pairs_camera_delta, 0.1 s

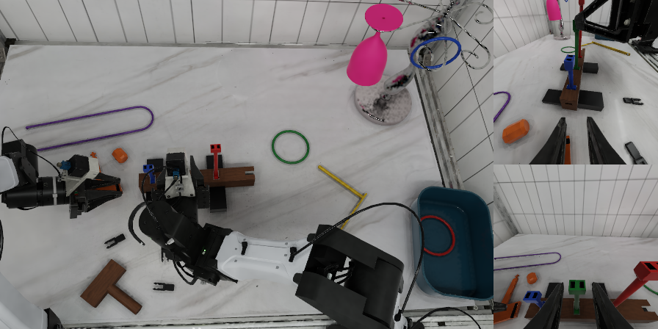R -129 -4 768, -11 -81 57, 99 -6 11, 38. L -276 47 821, 89 -4 46, 26 87 -42, 27. Camera 849, 6 -42 -90

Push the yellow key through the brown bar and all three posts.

R: position x=+3 y=+15 z=-19 rotation rx=+0.0 ry=+0.1 rz=+0.0 grip=+1 | L: position x=+0 y=+0 z=+0 rotation rx=-0.2 ry=+0.0 rz=+0.0 grip=+1
